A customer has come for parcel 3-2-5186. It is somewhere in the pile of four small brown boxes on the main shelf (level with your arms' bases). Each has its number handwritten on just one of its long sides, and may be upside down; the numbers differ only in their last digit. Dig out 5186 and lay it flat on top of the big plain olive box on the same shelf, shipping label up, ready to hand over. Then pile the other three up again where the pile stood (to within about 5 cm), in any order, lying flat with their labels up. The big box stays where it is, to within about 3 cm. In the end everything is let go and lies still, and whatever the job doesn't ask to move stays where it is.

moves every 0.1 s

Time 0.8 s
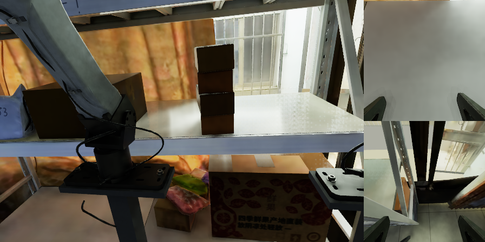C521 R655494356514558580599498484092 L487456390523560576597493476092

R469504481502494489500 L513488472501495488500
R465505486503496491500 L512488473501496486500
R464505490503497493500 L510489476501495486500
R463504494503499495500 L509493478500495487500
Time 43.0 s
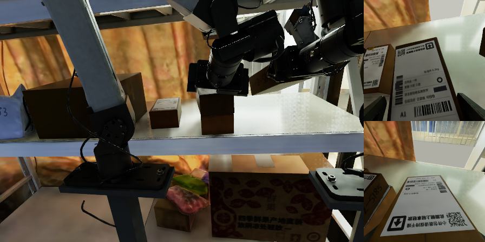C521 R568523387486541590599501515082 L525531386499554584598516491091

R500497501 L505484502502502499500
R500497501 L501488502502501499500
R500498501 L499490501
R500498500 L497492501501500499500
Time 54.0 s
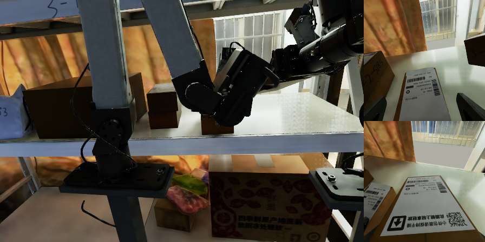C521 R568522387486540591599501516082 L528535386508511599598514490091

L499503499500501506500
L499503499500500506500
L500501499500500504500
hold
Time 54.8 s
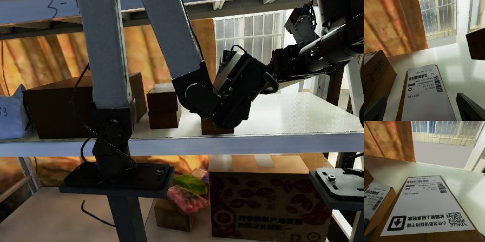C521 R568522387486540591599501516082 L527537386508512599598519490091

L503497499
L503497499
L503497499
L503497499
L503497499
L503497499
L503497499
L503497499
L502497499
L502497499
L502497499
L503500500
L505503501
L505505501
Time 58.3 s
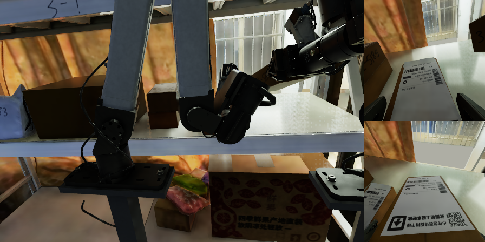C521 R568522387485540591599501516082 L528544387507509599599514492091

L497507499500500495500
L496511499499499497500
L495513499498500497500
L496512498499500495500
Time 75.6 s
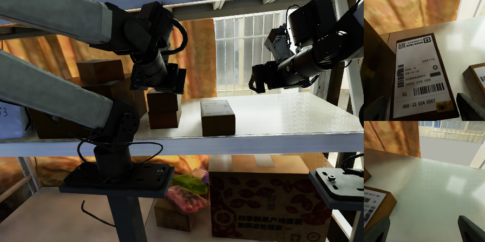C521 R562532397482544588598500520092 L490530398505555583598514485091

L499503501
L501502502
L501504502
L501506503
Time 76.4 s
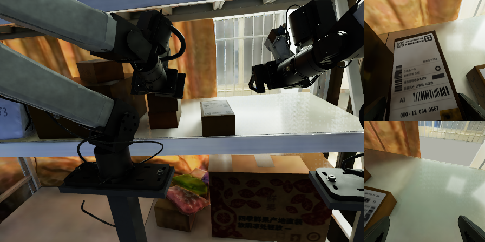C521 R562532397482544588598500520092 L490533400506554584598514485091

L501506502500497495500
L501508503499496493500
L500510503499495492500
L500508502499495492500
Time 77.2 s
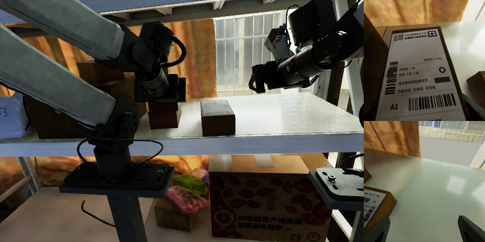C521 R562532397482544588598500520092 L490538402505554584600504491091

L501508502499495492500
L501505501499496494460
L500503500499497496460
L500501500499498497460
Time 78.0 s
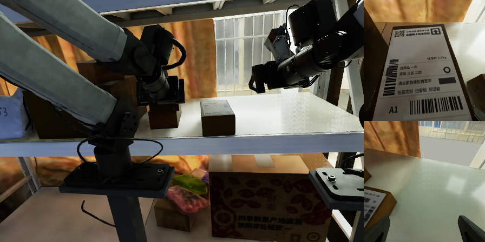C521 R562532397482544588598500520092 L490539403505554584600500494082

hold
hold
L499481502502498497490
L498463504504497497490
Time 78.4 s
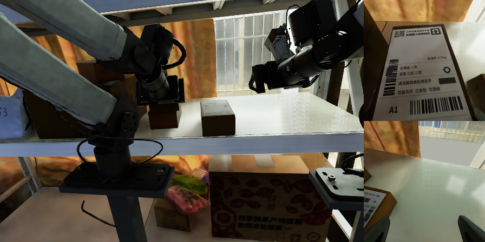C521 R562532397482544588598500520092 L490539402505556583600499495082

L504455500506495497490
L512448498511494496490
L524453496512494495490
L528461494511493495490
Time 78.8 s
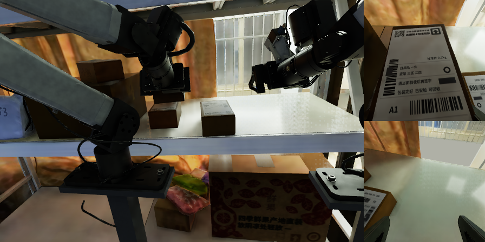C521 R562532397482544588598500520092 L496531398507555583600498493082

L530469493509492495490
L531474492508491496490
L532474492509492494490
L533473492509493493490
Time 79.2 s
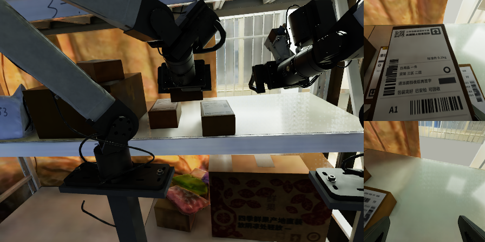C521 R562532397482544588598500520092 L509530393507556583600500492082

L534476492509493492490
L537480491508494492490
L537483491508496492490
L536490492508496491490
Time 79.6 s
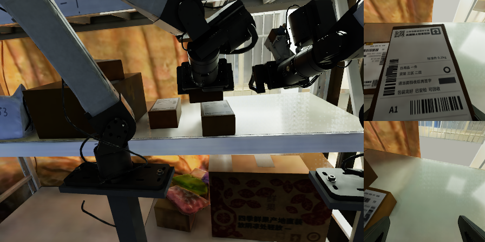C521 R562532397482544588598500520092 L521531387508555583600498491082

L535497494508496491490
L527496497508496492490
L514498500506497495490
L504499503505498498490
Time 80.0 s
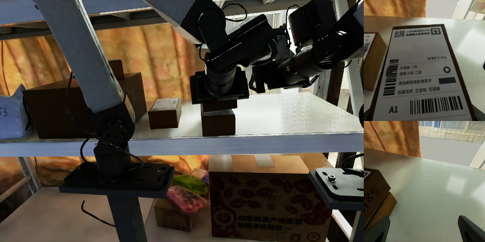C521 R562532397482544588598500520092 L527536385509555583600494492082

L498507503503499502490
L492517501501500506490
L492514500502500506490
L494507500502500505490
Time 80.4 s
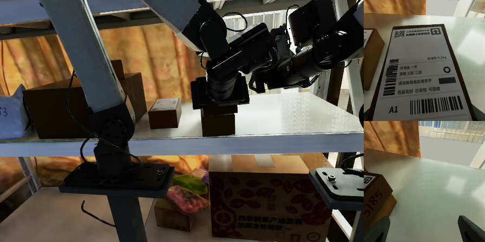C521 R562532397482544588598500520092 L527539385509555583600495493082

L495504500502501505514
L495504500501501504511
L495503500501501504509
L497501500502501503500
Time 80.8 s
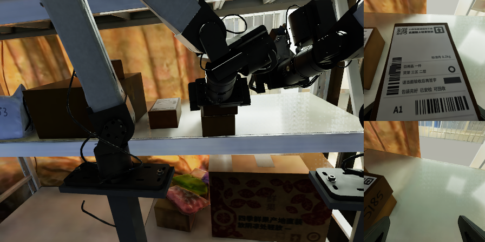C521 R562532397482544588598500520092 L527540385508555583600496493091

L497501501502500503500
L497501501502500503500
L498488501502500503500
L499474501502501503500
L501465502
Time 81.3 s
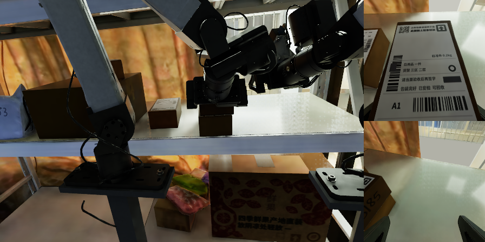C521 R562532397482544588598500520092 L525538384505557582600501493091

L506460503503501496500
L506460503504500496500
L505463503503500497500
L505462503503501497500
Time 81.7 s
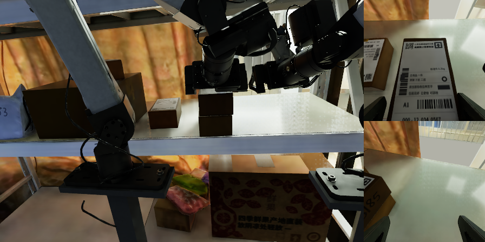C521 R562532397482544588598500520092 L525530385506557582600501493091

L505461503503501496500
L493471504502502499500
L482482505501504502500
L469489507500505503500
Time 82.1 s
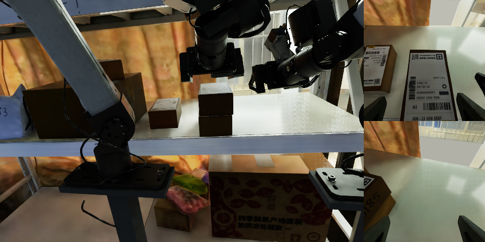C521 R562532397482544588598500520092 L521522386507557582600498493091

L461495508500507505500
L467498506500507505500
L468500506500508507500
L466503506500508508500
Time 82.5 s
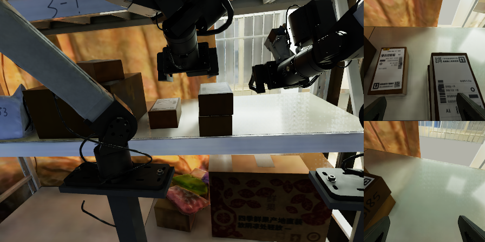C521 R562532397482544588598500520092 L508522389509557581600497491091

L470503505500508508500
L477510506500510508500
L480520508500511509500
L482527509498511512500
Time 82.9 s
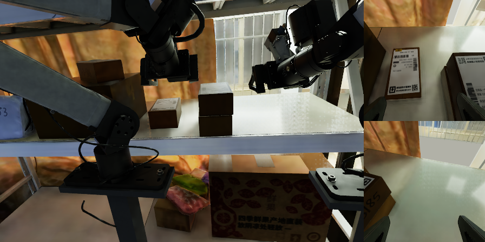C521 R562532397482544588598500520092 L498525392509557582599499489091

L488526509497512513500
L493522508496511511500
L495520506496510510500
L498515504497509508500
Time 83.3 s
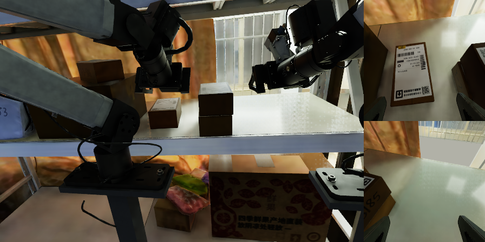C521 R562532397482544588598500520092 L494532396509561579599506484091

L499512503498506507500
L499510502498504506500
L497510503498502505500
L496509503499501504500
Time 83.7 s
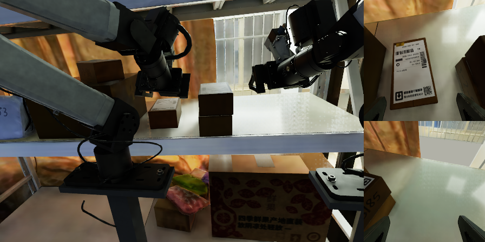C521 R562532397482544588598500520092 L493535397508563577598509482091

L496508503499501504500
L496508503499501504500
L497507503499501504500
L498505501500502503500
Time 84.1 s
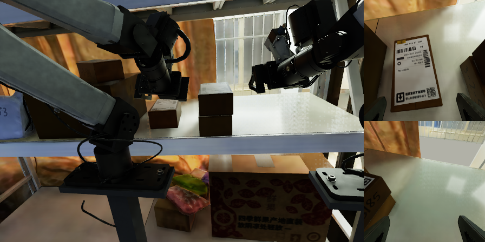C521 R562532397482544588598500520092 L492537398506565576598510483091

L499503500500502503500
L499501500501502502500
L500500500501502502500
L500501500501502502500
L500500500501502502500
L500500500501502502500
L500499500501502502500
L500499501501502502500
L499502502501502502500
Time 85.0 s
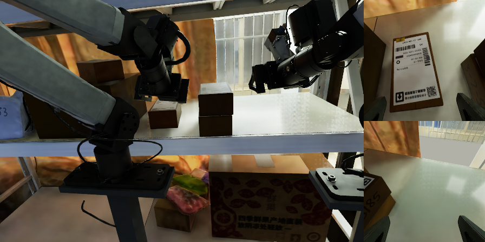C521 R562532397482544588598500520092 L492538398506565576598511483091

L497505503501503502500
L497507503501504503500
L498507501500504503500
L501506501500504503500
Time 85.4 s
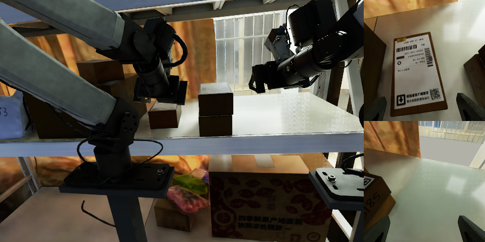C521 R562532397482544588598500520092 L491540399507564576598510482091

L501507502500503503500
L501507502500503503500
L498508502500502503500
L495506502501502502500
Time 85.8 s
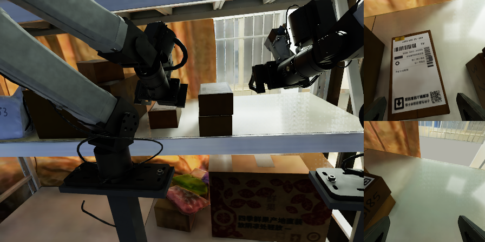C521 R562532397482544588598500520092 L491542399507565576598511482091

L494506502501502502500
L494505502501503502500
L497504502501503502500
L500504502501503502500
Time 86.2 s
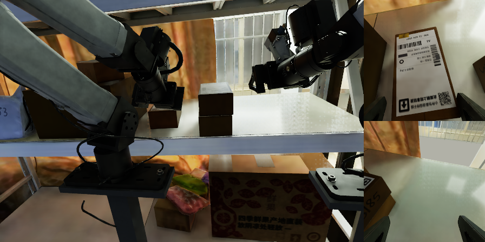C521 R562532397482544588598500520092 L488544400506564576598511483091

L502505503501503502500
L501508503500503503500
L500509503500502503500
L500509502500502503500
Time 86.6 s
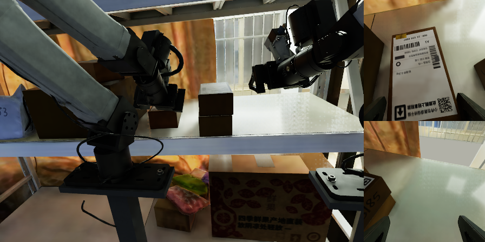C521 R562532397482544588598500520092 L489546402507564576598511482091

L500509502500500500500
L500509503500498498500
L500510502499497496500
L501510502499496495500
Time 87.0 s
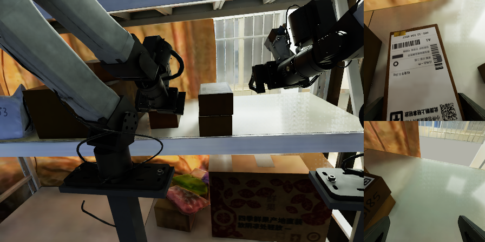C521 R562532397482544588598500520092 L489548403507564577598509484091

L501508501499496495500
L500508501499496495500
L500508501499496495500
L500509502499495495500
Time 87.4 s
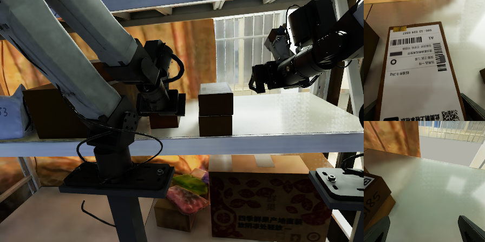C521 R562532397482544588598500520092 L489551404507564576599503489091

L500509502499495494500
L500509501499496495500
L499506500499497497460
L500503499499499499460
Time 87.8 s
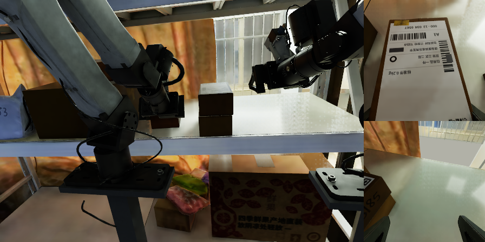C521 R562532397482544588598500520092 L489553405507565576600499493082

L500502499500499499460
L500501499500500499460
L500501499500500500460
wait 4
L500486501
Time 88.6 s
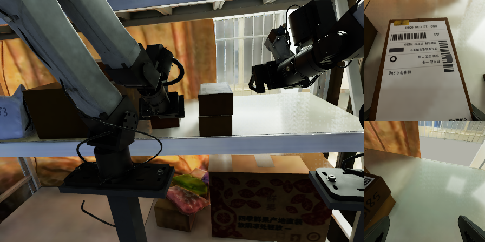C521 R562532397482544588598500520092 L489553404507565576600498493082

L500472502501499500490
L498458494502497498490
L497449488504495495490
L500434483509493490490
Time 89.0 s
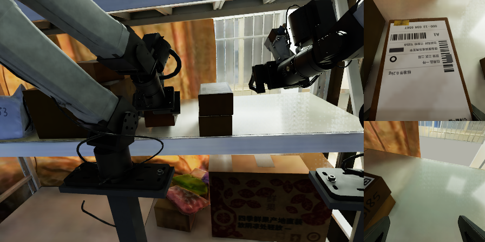C521 R562532397482544588598500520092 L487547396505572569600499495082

L504422481514492486490
L512414486516492483490
L517412490516491481490
L526423501513491483490
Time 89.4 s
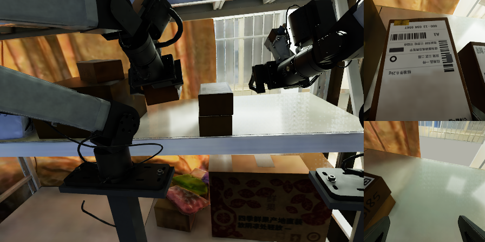C521 R562532397482544588598500520092 L493526388514564575599485494082

L531437508510491486490
L533456510507493494490
L534468508506495499490
L535471507507496502490
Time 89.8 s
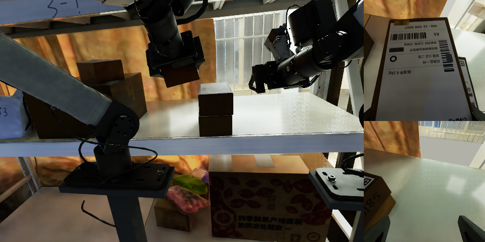C521 R562532397482544588598500520092 L507517389517563576598482493082

L523472508508495500490
L524475506508497502490
L530477503508499504490
L535479501508500506490
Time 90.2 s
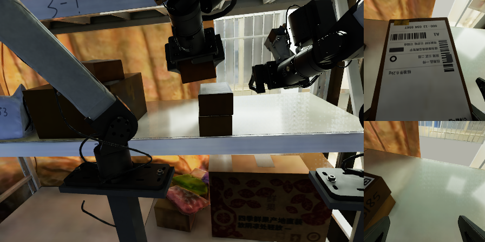C521 R562532397482544588598500520092 L517517388514564575599490490082

L533486499508500505490
L530489498508500503490
L519499500507500501490
L510506503507499499490
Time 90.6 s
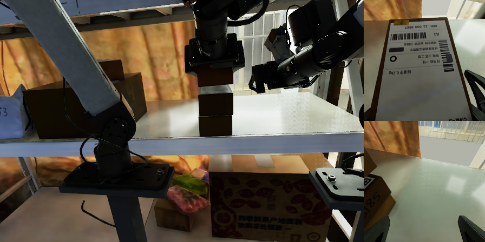C521 R562532397482544588598500520092 L527520386514564575599495486082

L501507504505498500490
L493511503503498504490
L494508503502499504490
L495507502501500504490
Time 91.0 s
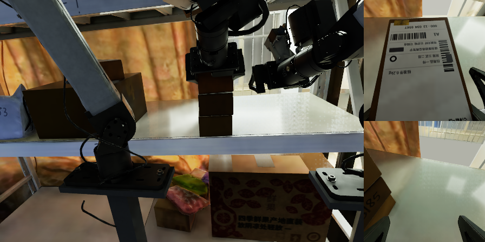C521 R562532397482544588598500520092 L526525386512565575599496487082

L497504502501500503490
L498503502501500503490
L498501502501500503514
L498501502501500503511
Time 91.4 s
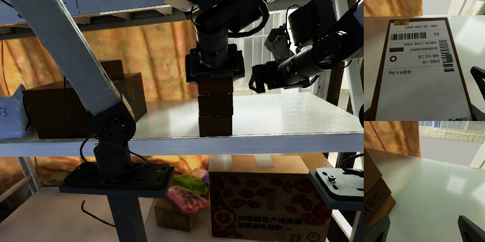C521 R562532397482544588598500520092 L526525386512565575599497487087

L498500502501500502509
L498500502
L498500502
L498500502
L493497492503501502500
L487495483504501502500
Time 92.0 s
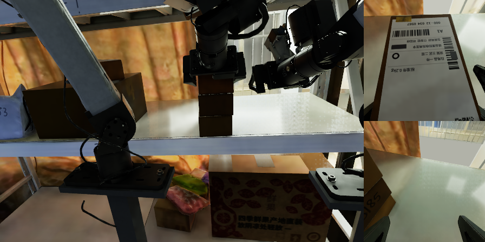C521 R562532397482544588598500520092 L524526384511566575599499486091

L487493475505503501500
L491490475505503498500
L495491485505501497500
L497491488505501496500
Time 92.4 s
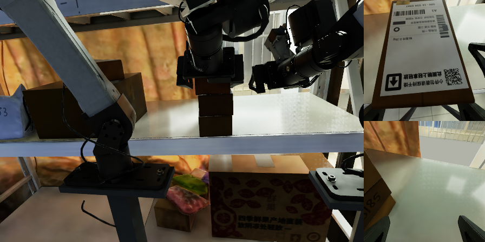C521 R562532397482544588598500520092 L522526375514565574598501480091

L496492488504503497500
L496492487504504498500
L497492491504502498500
L498493493504502498500
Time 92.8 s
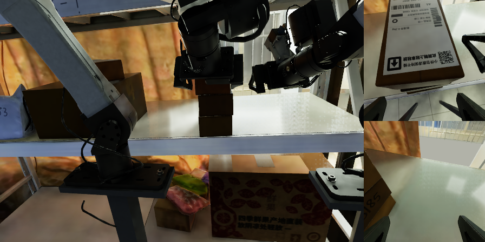C521 R562532397482544588598500520092 L522525371519565574597500476091

L498493494504502497500
L498493494504503498500
L498493494504503498500
L498494494504503498500
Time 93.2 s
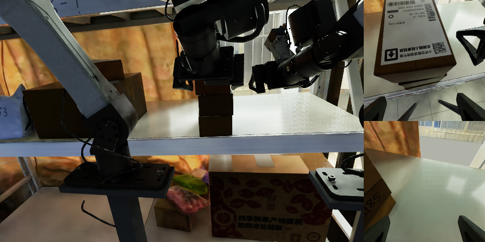C521 R562532397482544588598500520092 L522525368523565573596499472091

L498494495504502498500
L498494498504501499500
L498493501504500499500
L498493502504500499500
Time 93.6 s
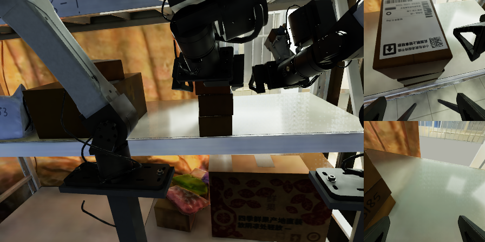C521 R562532397482544588598500520092 L522525366524564573595498470091

L498493502504500499500
L499493502504500499500
L499494502504500499500
L498494503504500499500
L498494503504500499500
L499494502504500499500
L499493502504500499500
L499493502504500499500
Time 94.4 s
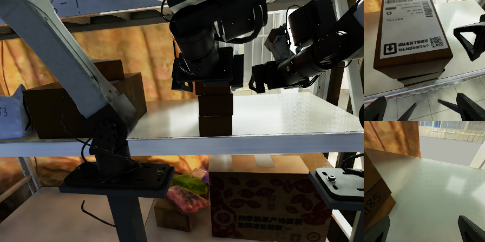C521 R562532397482544588598500520092 L522525366524564573595498470091

L499493502503500499500
L499493503503500499500
L499493502503500499500
L499493502503500499500
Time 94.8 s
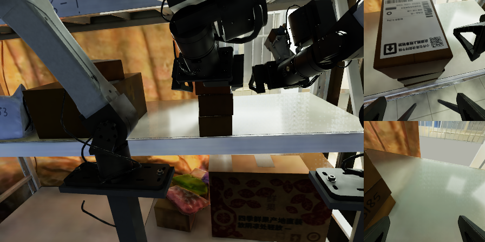C521 R562532397482544588598500520092 L522525366524564573595498470091

L500493502503500499500
L500493502503500499500
L500493501503501499500
L500493501503501499500
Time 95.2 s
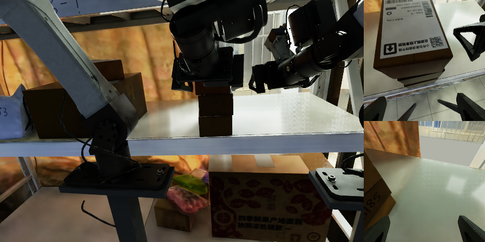C521 R562532397482544588598500520092 L522525366524564573595498470091

L500493502503500499500
L499493502503500499500
L500493502503500499500
L500493501504501499500
L500493501503501499500
L499493502503500499500
L499493502504500499500
L499493502503500499500
L499494502503500499500
L499493502503500499500
L499493502503500499500
L499493502503500499500
L500494502503500499500
L500493502503501499500
L500493502503501499500
L500494501503501499500
done
